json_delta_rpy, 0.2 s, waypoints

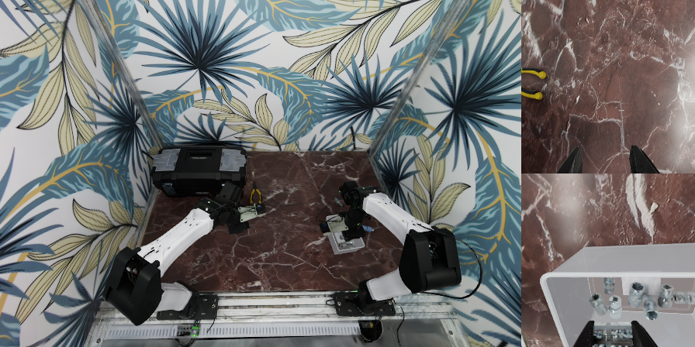R 220 -280 86, -14 -3 -99, 99 5 -14, 26. L 263 105 133, 24 -43 -87, -97 -20 -17, 38. Camera -91 64 896, 61 -2 -79, -2 -100 1

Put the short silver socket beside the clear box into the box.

{"right": {"position": {"x": 3.8, "y": 4.3, "z": -16.8}, "rotation": {"roll": 1.8, "pitch": -2.8, "yaw": 2.3}, "grip": 0.17}, "left": {"position": {"x": 0.1, "y": 0.1, "z": 0.3}, "rotation": {"roll": 0.3, "pitch": -0.5, "yaw": 0.2}}}
